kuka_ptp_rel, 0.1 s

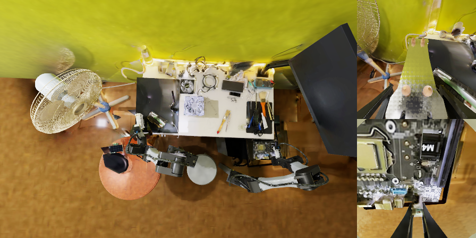R joints -50 144 62 -7 -5 -74, 224 -465 422, 7 4 -100, 41 -91 0, 18. L joints 99 91 28 17 59 42, 95 538 695, 79 48 -38, 53 -85 2, 88. Camera 124 300 1834, 8 3 -100, 37 -93 1

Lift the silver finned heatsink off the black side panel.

R: GRIP(0.0)
L: PTP_REL {A1 -0.09, A2 -0.02, A3 -0.09, A4 0.25, A5 -0.06, A6 -0.19}
L: GRIP(84.5)
